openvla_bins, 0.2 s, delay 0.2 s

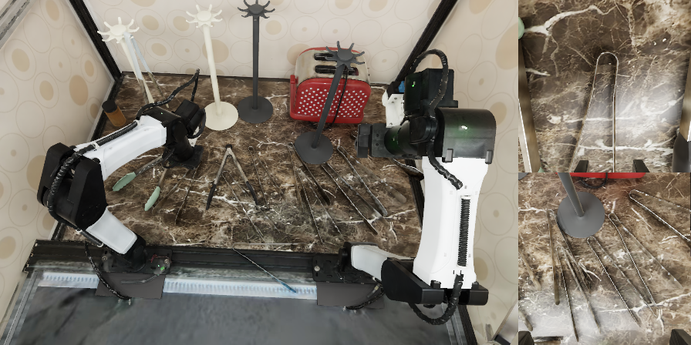R 268 -62 635, -1 -2 100, 100 3 1, 91. L -217 -26 888, -1 36 93, 97 24 -7, 28. Camera 862, 2 -48 -88

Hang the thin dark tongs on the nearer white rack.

128 128 128 128 128 128 255 129 131 129 124 129 129 78
